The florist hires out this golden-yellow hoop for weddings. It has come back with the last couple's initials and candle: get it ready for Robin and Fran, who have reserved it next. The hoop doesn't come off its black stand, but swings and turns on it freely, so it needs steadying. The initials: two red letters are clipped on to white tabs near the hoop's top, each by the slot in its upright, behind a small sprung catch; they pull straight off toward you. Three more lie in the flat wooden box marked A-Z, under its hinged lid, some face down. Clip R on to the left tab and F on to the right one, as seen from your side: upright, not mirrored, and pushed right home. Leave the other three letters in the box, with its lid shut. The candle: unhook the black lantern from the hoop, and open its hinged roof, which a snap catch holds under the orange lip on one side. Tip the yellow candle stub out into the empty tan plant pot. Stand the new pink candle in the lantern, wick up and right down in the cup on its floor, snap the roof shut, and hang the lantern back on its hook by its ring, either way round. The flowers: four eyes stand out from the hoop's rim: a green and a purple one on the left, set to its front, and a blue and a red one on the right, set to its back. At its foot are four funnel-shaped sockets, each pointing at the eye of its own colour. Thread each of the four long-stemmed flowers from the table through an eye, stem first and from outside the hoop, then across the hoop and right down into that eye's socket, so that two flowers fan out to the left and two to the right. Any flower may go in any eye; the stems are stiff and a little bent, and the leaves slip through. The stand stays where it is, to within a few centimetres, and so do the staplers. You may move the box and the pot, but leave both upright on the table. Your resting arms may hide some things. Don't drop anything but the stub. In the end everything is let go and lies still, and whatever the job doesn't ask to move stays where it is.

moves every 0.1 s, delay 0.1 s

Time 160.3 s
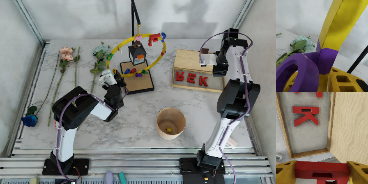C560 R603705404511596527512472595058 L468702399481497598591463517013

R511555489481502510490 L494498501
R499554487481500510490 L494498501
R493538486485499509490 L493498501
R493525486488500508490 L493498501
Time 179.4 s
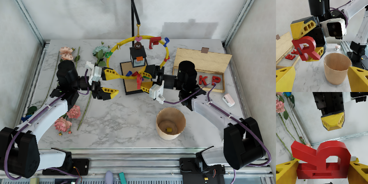C560 R500669363402507516497403525058 L482663353600501499499498400063

R491485475522488505490
R498480480517493505490
R499480482514494505490
R499482483512495504490
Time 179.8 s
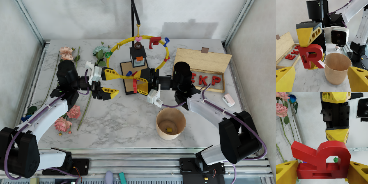C560 R496670360400506507495401512058 L482663353600501499499498400063

R499483483511495504490
R500485485509496504490
R501487489507498503490
R501490493504499502490
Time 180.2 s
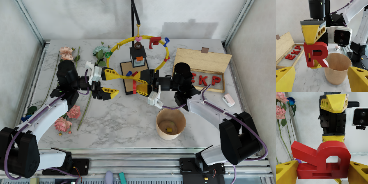C560 R496668357400503503497400505058 L482663353600501499499498400063

R501494497
hold
R500502501
R500502501
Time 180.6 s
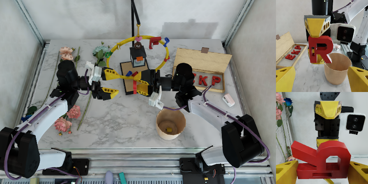C560 R496665356400501502499400501058 L482663353600501499499498400063

R500502501
R500502501
R500502501
R500502501
R500502501
R500502501
R500502501
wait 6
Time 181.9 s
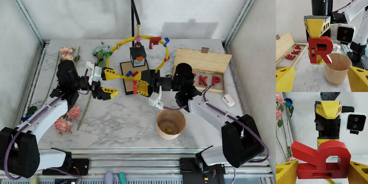C560 R496666356400502502498400501058 L482663353600501499499498400063

hold
L510499504500499499500
L521499507500497499500
L528499507
L529499507500498498500
L525498507501497498500
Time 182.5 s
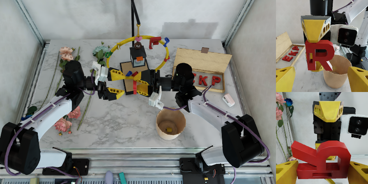C560 R496666356400502502498400502058 L488664353600501497497497400063

L521498506501497498500
L518496504502498499500
L516494502
L510495503
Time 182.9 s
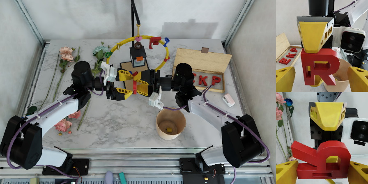C560 R496666356400502502498400502058 L496665353600500496496496400063

L505498503
L501500504
L501500504
L501500503
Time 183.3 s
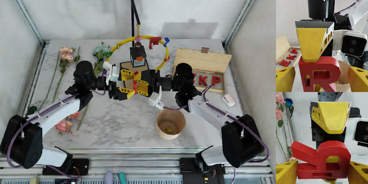C560 R496666356400502502498400502058 L498664353600500497497497400063

L501500503
L501499502
hold
hold
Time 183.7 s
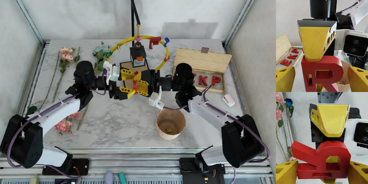C560 R496666356400502502498400502058 L498664354600500498498497400063

hold
hold
hold
hold
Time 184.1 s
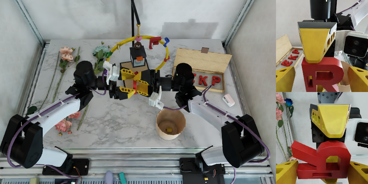C560 R496666356400502502498400502058 L498664354600500498498498400063

hold
L500500500499501500460
L500500500499501500460
L500500500500501500460
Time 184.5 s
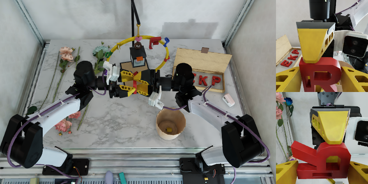C560 R496666356400502503498400502058 L498664353600500498498498400044

L500500500500500500460
L500500500500500500460
hold
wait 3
R500500500501500500518
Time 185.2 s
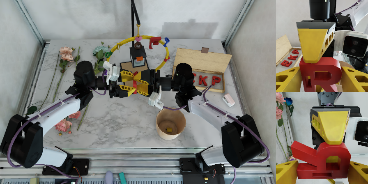C560 R496666356400502503498400502058 L498664353600500498498498400044

R500500500501500500518
R500500500501500500516
hold
hold
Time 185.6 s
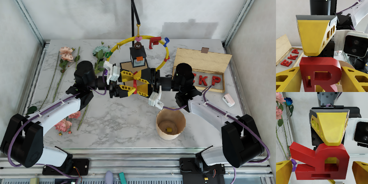C560 R496666356400502503498400502074 L498664354600500498498497400044

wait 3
R516498499498500501500
R533496499496500501500
R550495510489511504496
R559491521484521507500
R546492520482522508492 L500499511499488501490
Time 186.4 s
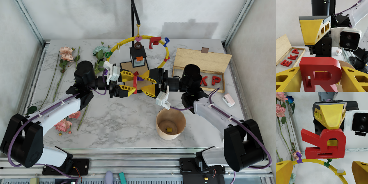C560 R506667358400501509500400509072 L498664354600500498498497400044

R532493519483521509494 L500498524497475502490
R523493519484520510500 L499498533496464504490
R523495521484522510500 L497501539494458505490
R527495527480528514495 L493501537495452505490
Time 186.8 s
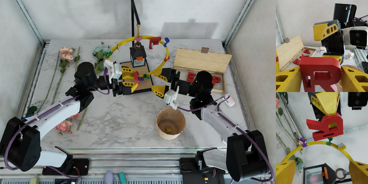C560 R515668361403499526508404525066 L500662359598500518518498402044

R530496531477533518495 L489500535496448505490
R532497534474536523492 L482497531498446504490
R532497537474537526494 L474494529499444503490
R533496538475538528492 L467494529500443503490
